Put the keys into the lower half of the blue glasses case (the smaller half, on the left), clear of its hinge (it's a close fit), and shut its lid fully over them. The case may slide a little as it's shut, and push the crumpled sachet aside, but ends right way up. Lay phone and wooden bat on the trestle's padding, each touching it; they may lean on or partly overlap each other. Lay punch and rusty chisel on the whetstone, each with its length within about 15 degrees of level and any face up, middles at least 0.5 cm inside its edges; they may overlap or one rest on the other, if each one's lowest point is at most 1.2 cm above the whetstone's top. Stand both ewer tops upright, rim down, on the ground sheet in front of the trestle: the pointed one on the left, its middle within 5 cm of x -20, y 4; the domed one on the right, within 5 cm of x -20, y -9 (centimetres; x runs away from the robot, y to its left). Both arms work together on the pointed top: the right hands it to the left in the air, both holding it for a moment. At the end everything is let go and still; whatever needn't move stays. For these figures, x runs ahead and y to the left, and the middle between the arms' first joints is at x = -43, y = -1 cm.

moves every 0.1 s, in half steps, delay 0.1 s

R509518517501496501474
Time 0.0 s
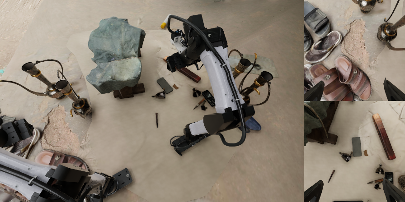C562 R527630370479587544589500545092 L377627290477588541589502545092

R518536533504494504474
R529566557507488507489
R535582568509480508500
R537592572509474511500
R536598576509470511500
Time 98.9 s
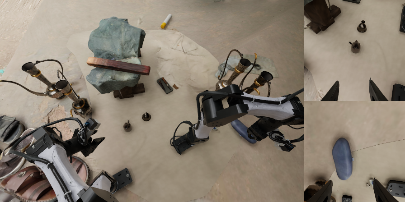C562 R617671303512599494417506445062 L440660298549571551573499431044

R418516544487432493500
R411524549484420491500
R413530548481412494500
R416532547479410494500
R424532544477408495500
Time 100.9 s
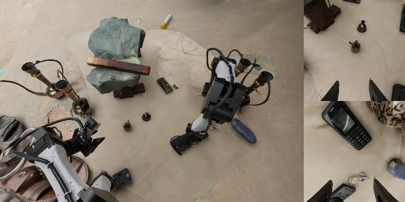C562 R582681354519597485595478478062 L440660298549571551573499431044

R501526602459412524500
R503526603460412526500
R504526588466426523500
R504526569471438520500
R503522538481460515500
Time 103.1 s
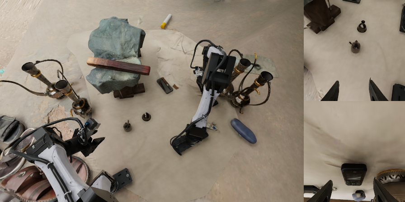C562 R584696377517593467589500546062 L440660298549571551573499431044

R506538479
R506528481
R505520483
R505514486
R504514487
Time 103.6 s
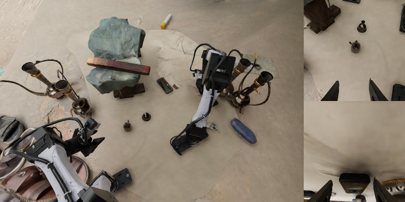C562 R584700376517593467589500546062 L440660298549571551573499431044

R504514487
R504510487
R502506491
R503502497
hold
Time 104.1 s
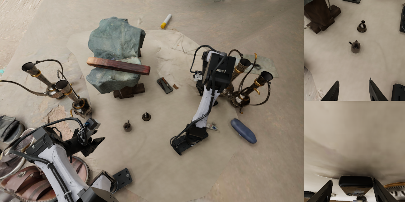C562 R585702374516592466589501545062 L440660298549571551573499431044

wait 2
R500500500500500500494
R500500500500500500494
R500500500500500500488
R500500500500500500488
R500500500500500500488
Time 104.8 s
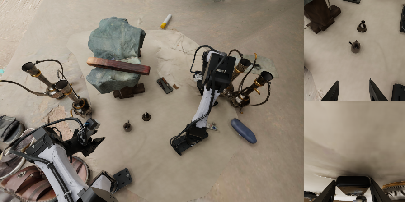C562 R585702374517592466589501545051 L440660298549571551573499431045

R500500500500500500488
R500500500500500500494
R499500501500500500494
R497490500500502500494
R496480502500502500504
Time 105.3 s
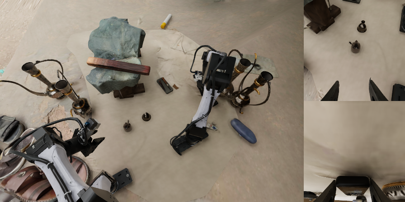C562 R585702374517592465589501545050 L440660298549571551573499431045

R485476508503516500500
R471470514503532500500
R468478523507536498500
R469490525508538500500
R472496518504526501500
R478494515504516501500
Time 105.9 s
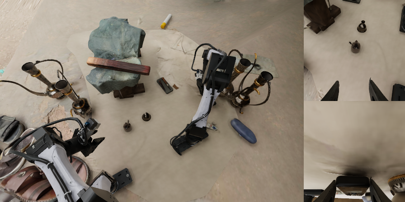C562 R583700374512592462595500531050 L440660298549571551573499431045

R482496516504508501500
R485500516504504501500
R486504515
R486508515504502501500
R486504515507502501500
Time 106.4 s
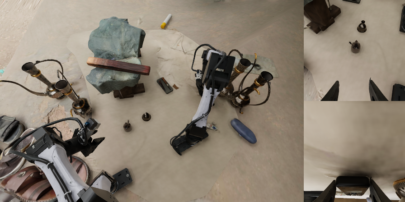C562 R582701374511592461596500526050 L440660298549571551573499431045

R486500512
R485498508
R483498506
R483498506
R483498506
R485498505
R485498505
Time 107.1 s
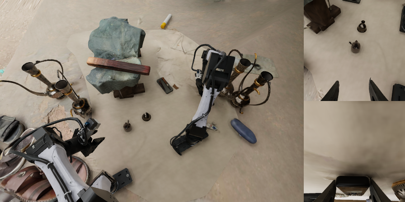C562 R582702375511592462596499526050 L440660298549571551573499431045

R486498503
R489498503
R492498503
R493498502
R494498503
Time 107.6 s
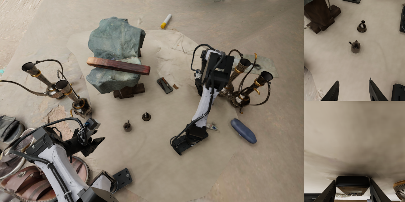C562 R581702375511592462597499526050 L440660298549571551573499431045

R496498502
hold
R503496500
R503496500
R504496501
R504498501
R504498501
R504498501
R503496500
R503498500
R504498501499500499523
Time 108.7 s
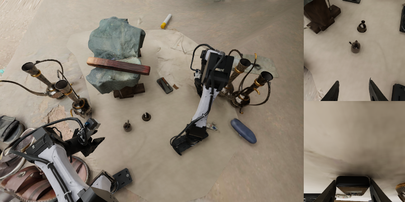C562 R580702375509592463597501525050 L440660298549571551573499431045

R503498500499500499523
R506498503500500497513
R507498501
R507498501
R507498501
R506496497520498502500
R504496490539498508500
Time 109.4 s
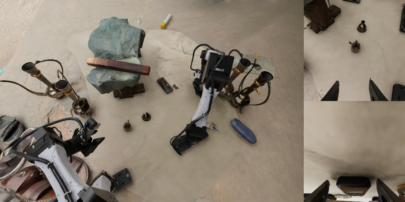C562 R579702376509593464597501525073 L440660298549571551573499431045

R499492477553496516500
R497490465555496523500
R494494465558494526500
R490498466561492529500
R486502465562490530500
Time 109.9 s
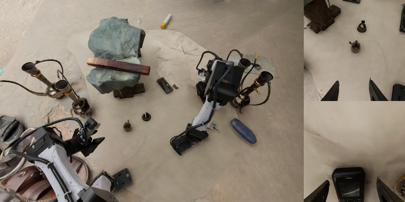C562 R582702374504600506597495524073 L440660298549571551573499431045

R483502468562488530500
R479502473565486530500
R478502477568486530500
R478504477568484530500
R475504480569484531500
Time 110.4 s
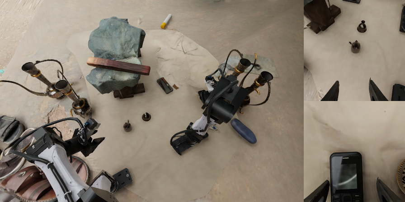C562 R584703369492586550597496522073 L440660298549571551573499431045

R474500484562484527500
R471500484551484525500
R468502490532486521500
R470502494519488515500
R476502497510492509500
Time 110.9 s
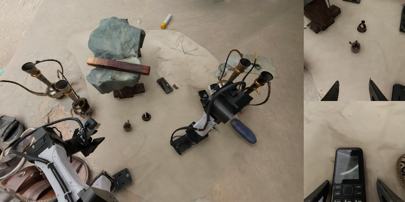C562 R584703368482564574597498525073 L440660298549571551573499431045

R483506495505496510500
R486510492502496510500
R486510492502498510500
R488508492502498507500
R493506496
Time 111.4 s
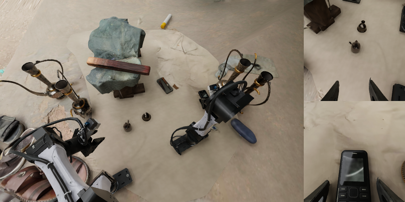C562 R582703368478561576596500528073 L440660298549571551573499431045

hold
hold
hold
hold
R501502499499502499460
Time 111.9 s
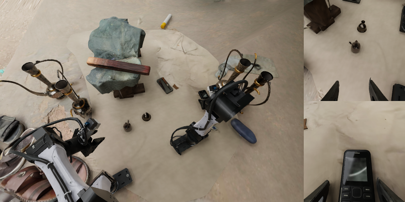C562 R581703367476560576596501529073 L440660298549571551573499431045

R501502499499502499460
R500502497497502500460
R500502497497502500460
R501502499497502500460
R500502497497500500460
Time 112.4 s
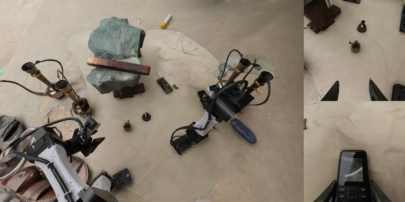C562 R581703367477560577596501529050 L440660298549571551573499431045

R500472497
R501444499
R496404510503500494490
R500372530509498487490
R479348543512496487490
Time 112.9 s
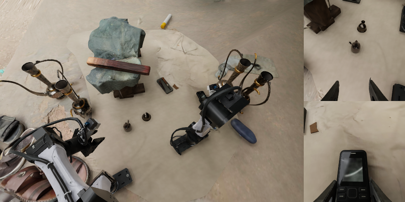C562 R577697364474563573596508528050 L440660298549571551573499431045

R458342548514494491490
R445340548511494494490
R442338545511496497490
R438338544510498498490
R437338542508498500490
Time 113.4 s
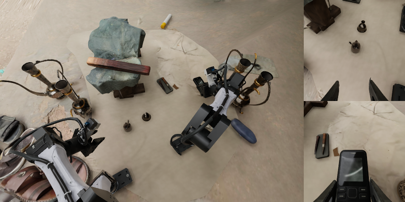C562 R565669371471562573594503535050 L440660298549571551573499431045

R431340543508500500490
R428344543508500500490
R420348540508500500490
R418352542508502500490
R411366546506502503490
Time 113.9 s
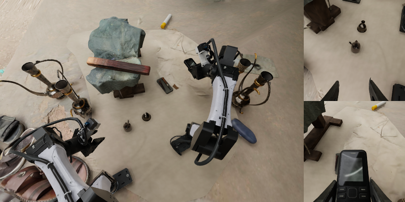C562 R548640379465559573591501542050 L440660298549571551573499431045

R410376548503502503490
R400386549504502501490
R395392553507502501490
R388406554509502502490
R385416557509502502490
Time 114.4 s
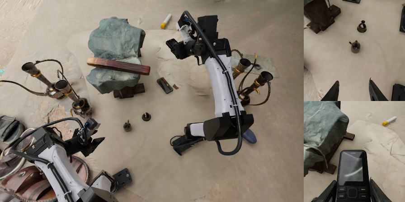C562 R523619389459559570587501550050 L440660298549571551573499431045

R378434559509500502490
R374446560509500502490
R369466559509498502490
R367476559510498504490
R365488561512496505490
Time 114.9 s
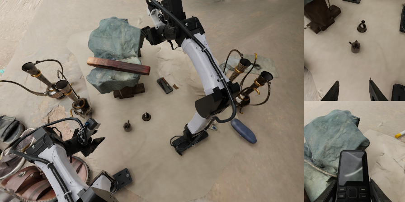C562 R494613401453558567582502557050 L440660298549571551573499431045

R364494562513496507490
R367506559512494505490
R366514557512492505490
R380514550512494505490
R394512544513494507490
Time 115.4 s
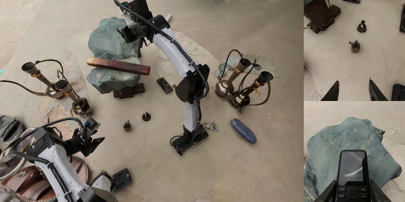C562 R465621413448557564578501563050 L440660298549571551573499431045

R422508537512498508490
R445508531512500508490
R466502523510502507490
R477500517507502504490
R482506508
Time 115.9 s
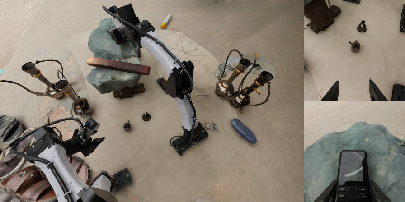C562 R453627420445553564576501565050 L440660298549571551573499431045

R485504505
R485500505
R485500505
R485500505
R486500503
R487500502
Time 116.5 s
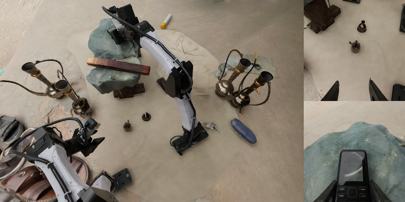C562 R452628420445553565577501564050 L440660298549571551573499431045

R490502502
R492500500
R496502499
hold
hold
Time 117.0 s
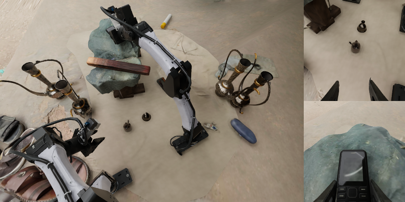C562 R451628421445552566577500564050 L440660298549571551573499431045

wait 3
R500506497
R500512497
R503512497499500499520
R507514495497500497519
R507512495497500497517
R511504497
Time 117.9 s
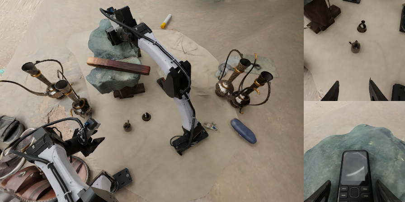C562 R449629421444550566576500565068 L440660298549571551573499431045

R513504498
R513504498
R521482489
R526460481
R530430470
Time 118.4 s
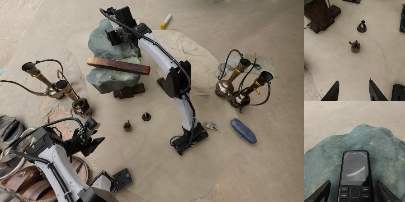C562 R449629420444551565576500565069 L440660298549571551573499431045

R533402467
R526396478510500507500
R516404488513500509500
R508448497509500505500
R500476506506500503500
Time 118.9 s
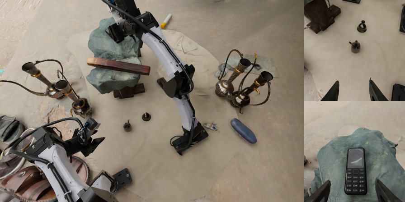C562 R455616413445553564576500565069 L440660298549571551573499431045

R498490509
R499488507
R502482507506500503500
R503480506506500503500
R502484504506500503500
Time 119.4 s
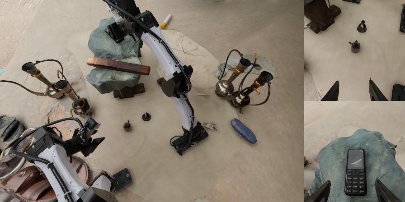C562 R455615414445553564576500565069 L440660298549571551573499431045

R502494504
hold
R504496501
R504496501
R504496501
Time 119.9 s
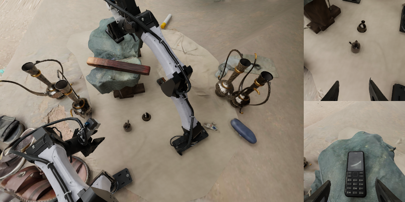C562 R454614414444552565576500565069 L440660298549571551573499431045

R503498500
R504496501
R504494498
R506486497
R506488497
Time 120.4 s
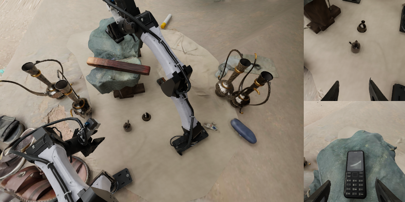C562 R454615415445552565576500565069 L440660298549571551573499431045

R504486496
R530494485493504496460
R557500474483508489460
R596506461473514486476
R614510458467518483493
R619550457459518479500
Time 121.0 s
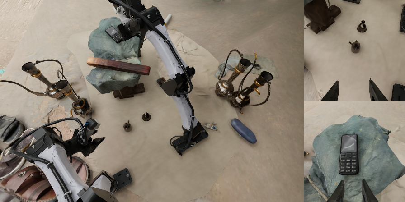C562 R467619408453566559578500562025 L440660298549571551573499431045

R613558457462518482500
R604578452465516482500
R597596451467514483500
R583616457468512484500
R575632463468510484500
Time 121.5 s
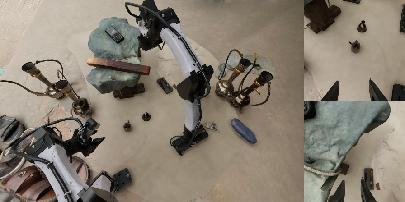C562 R492634399474586544586501551023 L440660298549571551573499431045

R565640465470508486500
R559640465473506488500
R557638465475506488500
R555638464477504490500
R550632467478504491500
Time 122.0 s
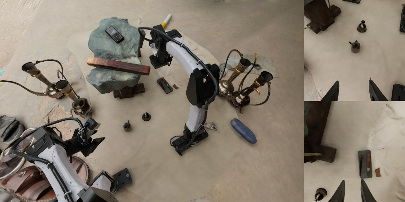C562 R507663393487595528590500544023 L440660298549571551573499431045

R547622470480504490500
R534596475484502494500
R526578481487502493500
R514552485490500496500
R507536490491498498500
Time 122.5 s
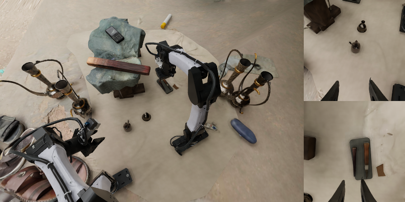C562 R515682388492598519591500540023 L440660298549571551573499431045

R501528493493498499500
R501526493493498499500
R502526491493500499500
R502526491493500499500
R501524493494500497500
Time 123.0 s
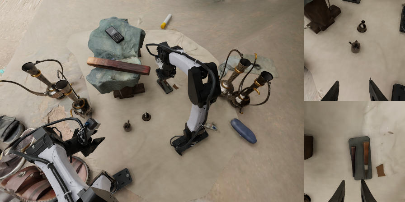C562 R516683388492598519591499541023 L440660298549571551573499431045

R498518496
R498510496
R499504499
hold
hold
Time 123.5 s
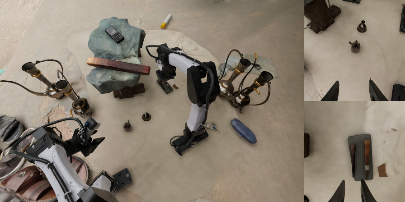C562 R516686387493598517591500541023 L440660298549571551573499431045

R494522503
R493540507500498500500
R496558504
R496564502496496499500
R496552502
R497538500
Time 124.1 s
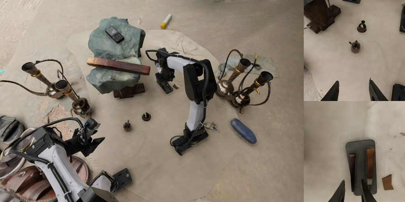C562 R516695389493598517591499541023 L440660298549571551573499431045

R497526500
R496522499
R497516497
R498508496
hold
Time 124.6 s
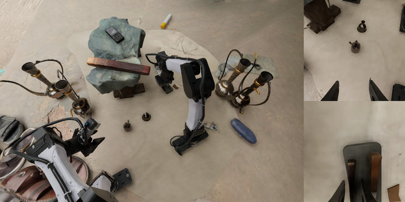C562 R515701390493598517591499542023 L440660298549571551573499431045

R500502497
hold
R500502497
R500502497
R500502497
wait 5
R499502499500500500478
R500502497500500500478
R496502496497500503491
R496502496497500503491
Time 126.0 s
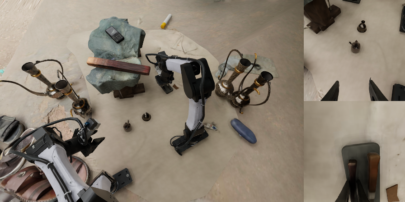C562 R516701390494598517591498542010 L440660298549571551573499431045

R496502496497500503491
R500496497497494503491
R503490500497490503491
R504494501497488503491
R502498504499486501491
R502498504499490501491
R502498504499494501491
R503500503
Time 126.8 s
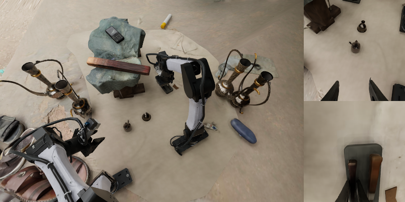C562 R516701390492598517588499548010 L440660298549571551573499431045

hold
hold
hold
R503498503
R502498504
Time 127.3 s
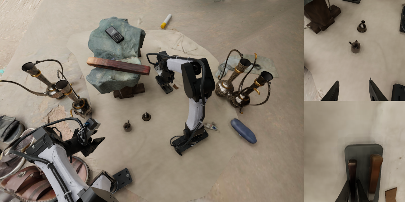C562 R516701390491598516587500549010 L440660298549571551573499431045

R500498506
R502498504
R502498504
R502498504
R502498504
R502498504501500499514
R502498504501500499506
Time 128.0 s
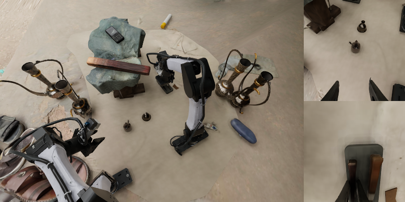C562 R516700390491598515587501549011 L440660298549571551573499431045

R503500503
R506500503
R503500503
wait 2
R503482503
R503466503
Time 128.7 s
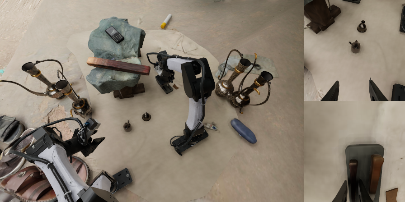C562 R516700390490598515587501549016 L440660298549571551573499431045

R502442504
R496422510509500502500
R495404512512500505500
R495386512514500505500
R494388516517500508500
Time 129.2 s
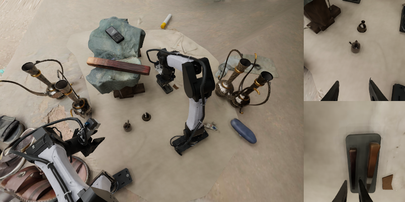C562 R518695387494600508587501549016 L440660298549571551573499431045

R492400517519500509500
R493428513516500506500
R493446510513500507500
R495454509513500507500
R495456509513500507500
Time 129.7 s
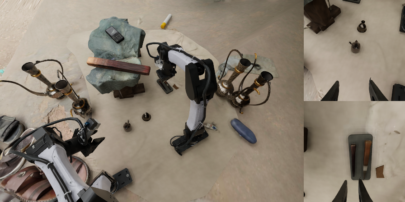C562 R517686388494599510587500549016 L440660298549571551573499431045

R495456509513500507500
R495456509513500507500
R495460509512500505500
R495474506507500504500
R499492501
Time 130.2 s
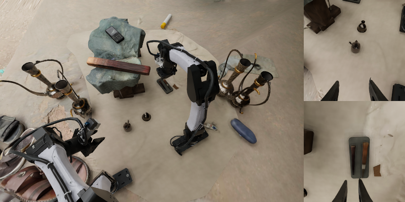C562 R517681389492598515587499549016 L440660298549571551573499431045

hold
R500502497
hold
R500502497500500500540
R500502500500500500540
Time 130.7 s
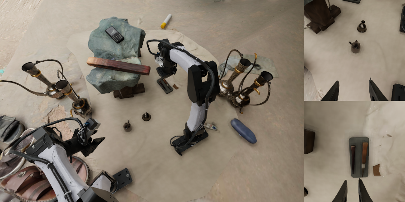C562 R517680389492598516587499549027 L440660298549571551573499431045

R500502500500500500533
R500502500500500500515
R500502500500500500507
hold
hold
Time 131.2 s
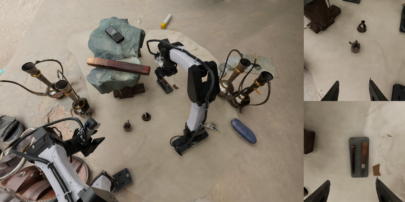C562 R517680389492598516587499549070 L440660298549571551573499431045

hold
hold
hold
hold
hold
